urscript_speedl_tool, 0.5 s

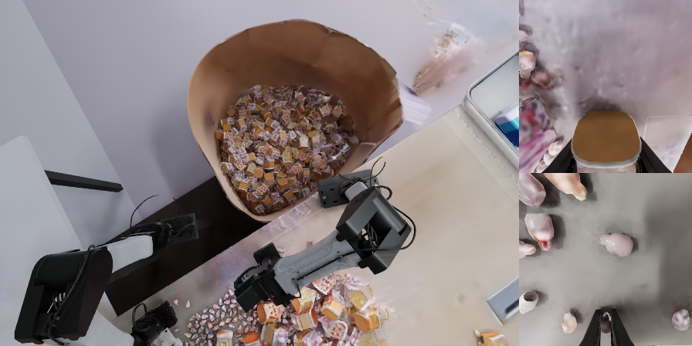R -290 803 -309, -1 100 1, -86 -1 -52, 11. L 32 787 -154, 0 100 1, -50 0 87, 54. Camera 816, 0 99 15, 100 0 0

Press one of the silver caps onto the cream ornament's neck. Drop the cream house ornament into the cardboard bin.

speedl(in_tool([0.025, -0.096, -0.130, 0.48, 0.03, -0.02]), a=5) # right
rq_move(255) # right
speedl(in_tool([0.061, 0.011, -0.164, 0.28, 0.42, 0.81]), a=5) # left
rq_move(220) # left
